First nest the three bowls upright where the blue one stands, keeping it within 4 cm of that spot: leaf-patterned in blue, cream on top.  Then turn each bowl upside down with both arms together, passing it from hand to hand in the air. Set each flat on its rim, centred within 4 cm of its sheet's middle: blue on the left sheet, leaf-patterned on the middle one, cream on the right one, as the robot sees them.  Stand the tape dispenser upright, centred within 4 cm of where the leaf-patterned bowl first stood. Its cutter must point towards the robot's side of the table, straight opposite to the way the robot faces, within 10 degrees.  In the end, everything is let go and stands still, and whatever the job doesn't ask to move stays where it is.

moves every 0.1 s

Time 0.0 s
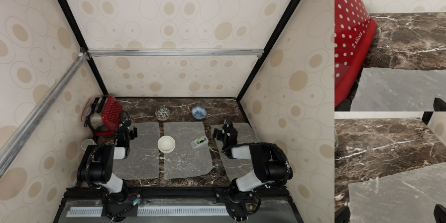C551 R596702376523547585597492479095 L430700379481544588598508517095

R492494512499499501460 L515497494496507500460
R484488523498499502460 L531494489493513500460
R468478542496498504461 L556487479487524500460
R457472553495498506481 L577484473482533500480
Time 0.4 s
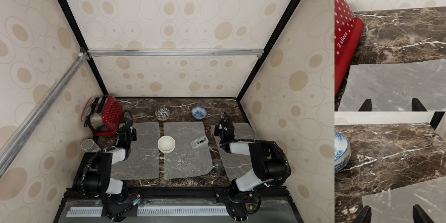C551 R589697385518548586598494483041 L440697375493549587600508503041

R450474553492499506491 L587485468478538500489
R449481546489500506500 L588489464474540501500
R446489538486501505500 L586496458472540503500
R444493533485501504500 L584497454471540504500
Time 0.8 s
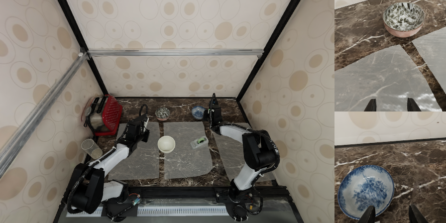C551 R569685404510552585599501488037 L469689367527565571592505461036

R439496527486502503500 L568498458475533504500
R436498522486502502500 L553501465479526503500
R433502514486502501500 L527506474485516503500
R432505508487502500500 L512505483490509502500
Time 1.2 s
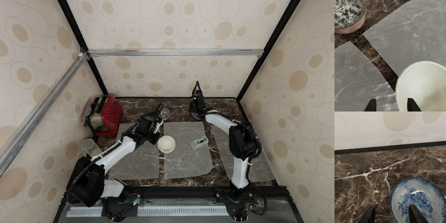C551 R544681415504560580600504492037 L485689358541577550579497439036

R432510498487502499500 L504501491495504501500
R432514492488502498500 L503497497498503500500
R433518484488502497500 L504494500
R435521480489503497500 L504493501
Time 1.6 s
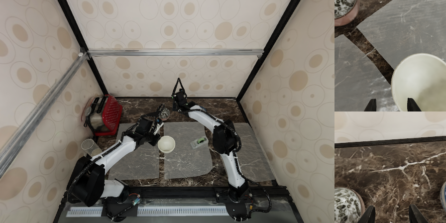C551 R517682415499567575600506496037 L485689356541579546578496438036

R451521477490504496500 L504494502
R466520477492504496500 L502497501
R491515484494505495500
R503509492497505496500
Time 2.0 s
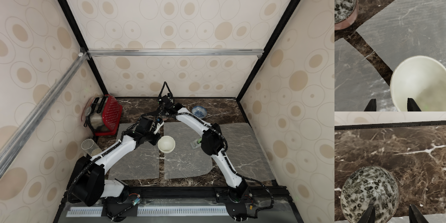C551 R502687408498572569600505497037 L485688357542578546577496437036

R510504500499505496500
R510501502500505497500
R509501503500504497500
R507501504501504498500
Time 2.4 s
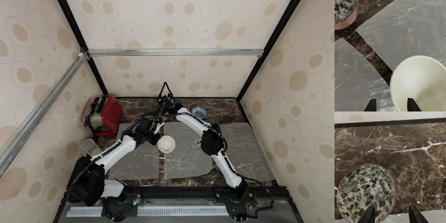C551 R503687407501573569600503495037 L485688356542579546577496437036

R506502503501503498500
R505503502
R503502501
hold
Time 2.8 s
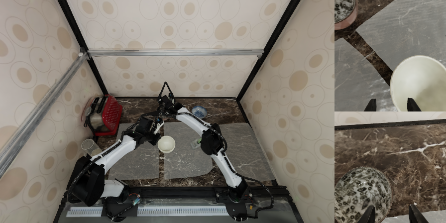C551 R504687408504572569600502493037 L485688356542579546577496437036

hold
hold
hold
R500513509 L505512505
R501526519 L510525510
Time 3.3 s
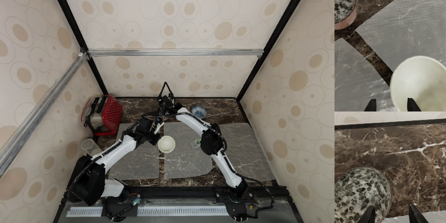C551 R505689409505572569600501492037 L486690357542579545577496436036

R501533523 L512533511
R500532522 L509535509
R496523516501497502500 L505531507
R490516513502496504500 L504527507503498499500
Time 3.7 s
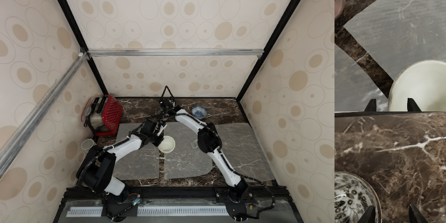C551 R508702414508574567599498490037 L489700359542580543576495435036

R489507508502496504500 L502518505503498499500
R490503505502496503500 L501510503503497499500
R492499503501497503500 L499503502502497499500
R493498502501497502500 L498503501
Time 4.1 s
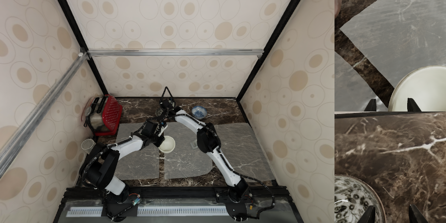C551 R507704416507573568600500491037 L491702361543578545576496435036

R494499501500497502500 L497505499
R494499501500497502500 L496506498
R494499500500497502500 L496506498
R496499500 L497504498
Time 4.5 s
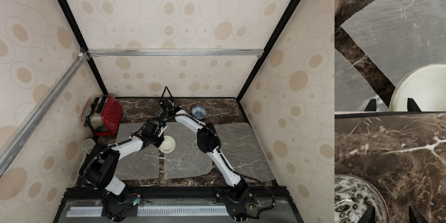C551 R505704416504573569600501493037 L490704360542578546577496436036

R498500500500499501464 L499501500500499501464
R500500499500500500464 L500500500500500500464
R501500499500500500486 L500500499500500500486
R501500499500501500494 L500500500500501500492
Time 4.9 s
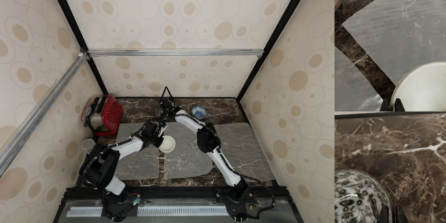C551 R505704416503572569600502494007 L490704360542578546577496437008

R501499499500501499494 L500500500500501500492
R502500498499501499494 L500500500500501500492
R503487496 L500489500
R505474493 L500478500
R513456490499503499494 L500458500
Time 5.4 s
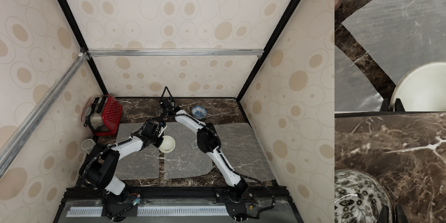C551 R505704416503573568600501494007 L489704360541579545578496437008

R520438489500505500494 L500439501
R534425490502511501494 L503434504504500498492
R545414495505516503494 L503441503504501498492
R561414500508523505494 L501465499
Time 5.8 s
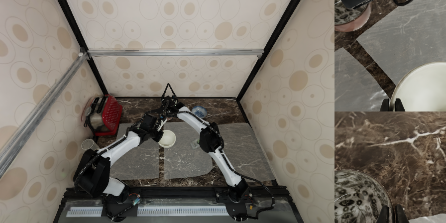C551 R514696411512578561599495486007 L489688361541579547578497438008

R573422502509529505494 L500483496
R583438501509532504494 L501488497
R587456498508534502494 L503486500
R588472495507534500495 L504483503504501497492
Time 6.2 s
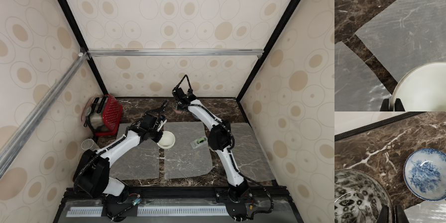C551 R535684412526577558592498462007 L488688360539581544578496438008

R585477496508534500495 L505482504504501497492
R569477497509528500495 L505482504504501497492
R554474498511523500495 L505484504504501497492
R531469499511515500495 L503490502503501498492
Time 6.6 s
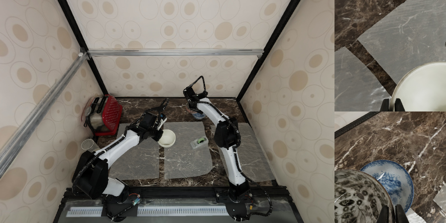C551 R560688411544577546577494436007 L489685361540579546578497437008

R516466500511509500495 L502496500
R504465501511505501495
R502466501510503501495
R502466501510502500495
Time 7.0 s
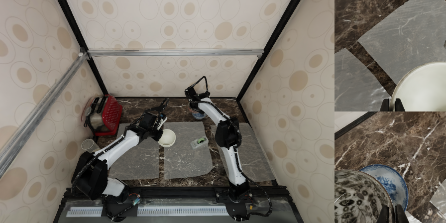C551 R563687410547576545573495432007 L489684361541579546578497437008

R502466501510502500495
R502469502509502500495
R500479503507501500495
R499492503503501500495
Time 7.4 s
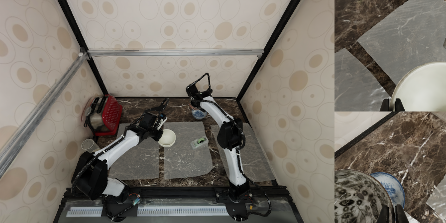C551 R564679410548572550572500430007 L489684360541579546577497437008

R498501503
R498503502
R499504502
R499506501
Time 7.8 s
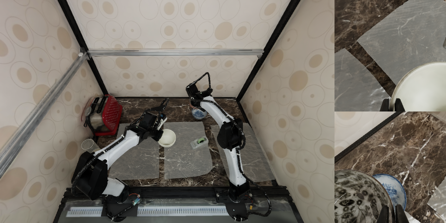C551 R564678410548572551571502430007 L490684360541579546577497437008

R499506501
R500507500
R500508500
R500509499
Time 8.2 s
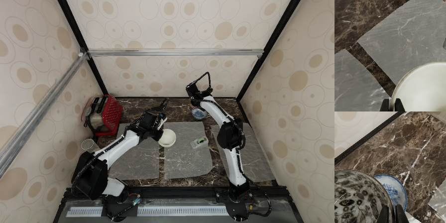C551 R563677411548572551571502430007 L490684361541578546577497437008

R500508500
R500505499
R500502499
hold
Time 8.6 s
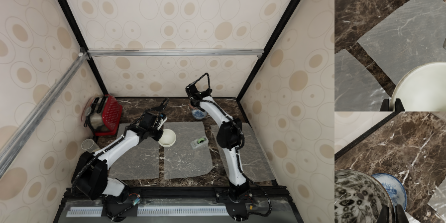C551 R563679411548572550572501430007 L490684361541578546577497437008

hold
R508508499 L505501509499498498492
R517516498 L509500518498496497492
R525527497 L514500526498495495492
R528525498503499502495 L515499530498493494492
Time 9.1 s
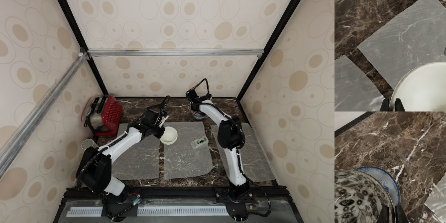C551 R568691408551574545571493430006 L493684366542578547578495438008

R522514505507499504495 L514499530497492493492
R511507509509498505495 L514499530497492493492
R500505510509497505495 L513499531497491492492
R498508506507498504495 L513500530497491492492
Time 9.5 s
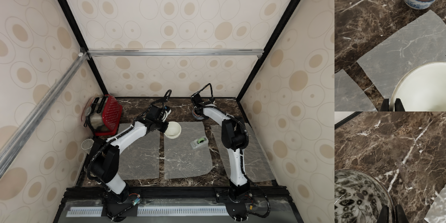C551 R573698409550572548571498429006 L498683374544576548581490442008

R497506503504498503495 L512500530497491492492
R498505501501498503495 L513500530497492492492
R499504499499498502527 L513500531496492492492
R499504498499498502527 L512500531496491493492
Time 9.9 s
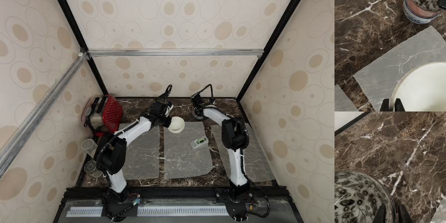C551 R573698410550571550570501429013 L503683382546574549583484446008

R499504498499498502519 L506501523497493494492
R500505497498498502500 L500502513497494496492
R499493495498498501500 L496504505497496498492
R497479494 L495504505498496499492
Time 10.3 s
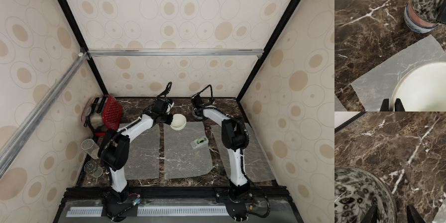C551 R572699409548572550571501430032 L506682386547573550584480449008

R492461491499497500500 L495504505498497499492
R488444489499495501500 L495504505498497499492
R477436485498488501500 L496504504498497499492
R470438479496483500500 L498503503
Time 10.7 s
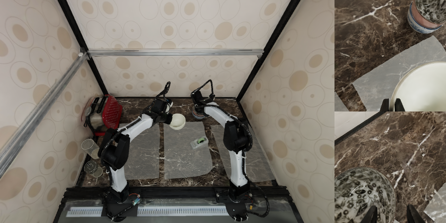C551 R569686407545572553575501434032 L505683387546573550585479452008

R461451470491475498500
R455462466488469497500
R449470463487463495500
R446471463488460495500
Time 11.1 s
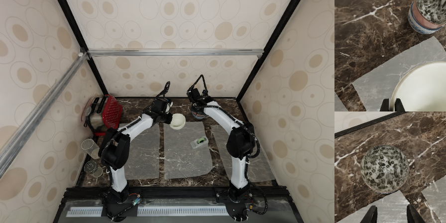C551 R554674398529576557592495460032 L505683387546573550585478453008

R445471463489458495500
R446472462490457495500
R446472463492457495500
R446470463493456496500
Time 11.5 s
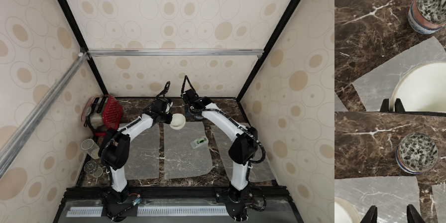C551 R537668388508581558599488502032 L505683387546573550585478453008

R455472469495463497500
R464475474497469498500
R480483483498481498500
R491488489499489499500
